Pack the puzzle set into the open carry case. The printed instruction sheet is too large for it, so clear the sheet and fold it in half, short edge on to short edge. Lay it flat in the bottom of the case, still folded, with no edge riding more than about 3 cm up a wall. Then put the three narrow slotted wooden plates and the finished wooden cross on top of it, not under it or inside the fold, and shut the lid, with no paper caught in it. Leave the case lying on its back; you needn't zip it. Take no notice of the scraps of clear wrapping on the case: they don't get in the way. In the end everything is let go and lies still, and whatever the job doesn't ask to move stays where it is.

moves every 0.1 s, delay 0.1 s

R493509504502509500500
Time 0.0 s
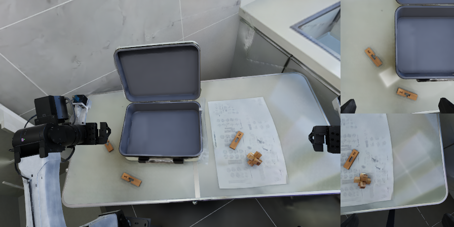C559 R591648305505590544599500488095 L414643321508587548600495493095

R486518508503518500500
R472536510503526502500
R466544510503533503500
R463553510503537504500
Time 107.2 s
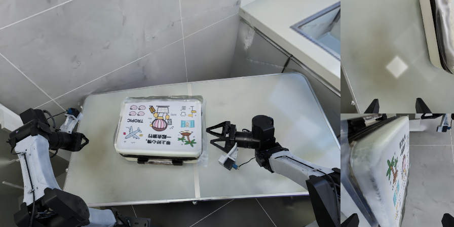C559 R511682325405518526485402513094 L386669326514593535596495473043

R508520506495504496500
R508520506495504496500
R507518506496504496500
R505516505496504497500
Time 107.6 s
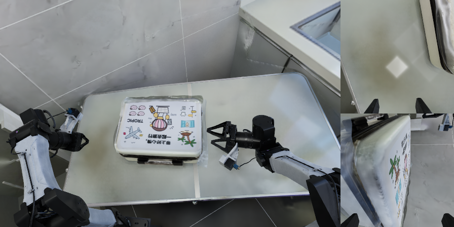C559 R512684326406519527484402515094 L386669326514593535596495473043

R503513504497503498500
R502509503498502498500
R501503502
hold
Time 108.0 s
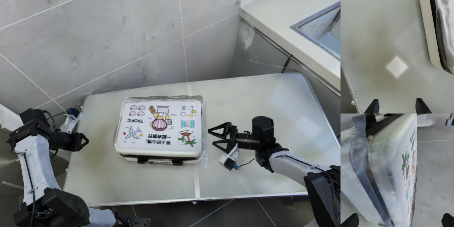C559 R513688326407522529482403518094 L386669326514593535596495473043

R499497501
R499497501
R499496500
R499497500
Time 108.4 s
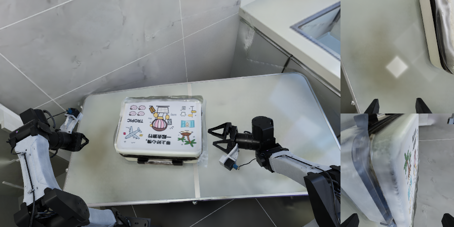C559 R513688326407523529482403519094 L386669326514593535596495473043

R499497500
R499497500
R499497500
R499497501
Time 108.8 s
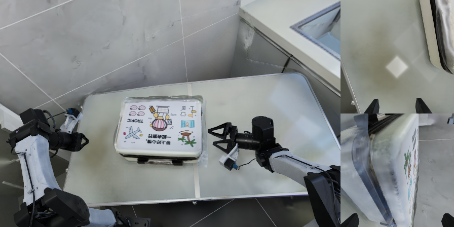C559 R513688326407523529482403519094 L386669326514593535596495473043

R499497500
R499497500
R499497500
R499497501
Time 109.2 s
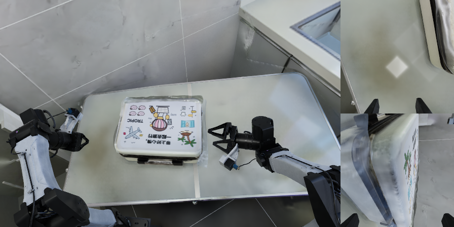C559 R513688326407523529482403519094 L386669326514593535596495473043

R500497501
R500497501
R500498500
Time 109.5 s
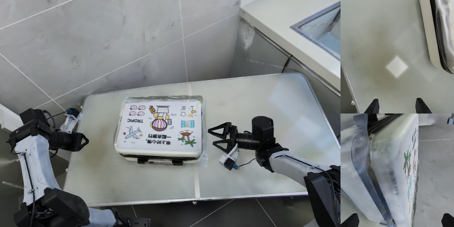C559 R513688326407523529482403519094 L386669326514593535596495473043

done
